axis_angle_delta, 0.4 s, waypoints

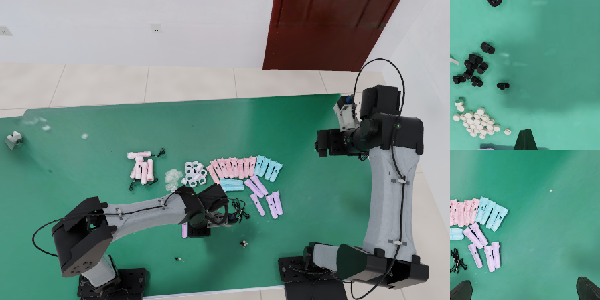R 270 -354 315, 45 1 -89, -1 -100 -2, 92. L 148 27 42, 4 -7 -100, -100 2 -4, 1. Camera -85 -31 900, 52 -3 -85, -7 -100 0

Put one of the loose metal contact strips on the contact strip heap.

right position: 0.0 0.0 0.0
left position: 7.2 -4.8 1.0; rotation: 0.06 -0.11 -0.99 11.4; gripper: 0.0
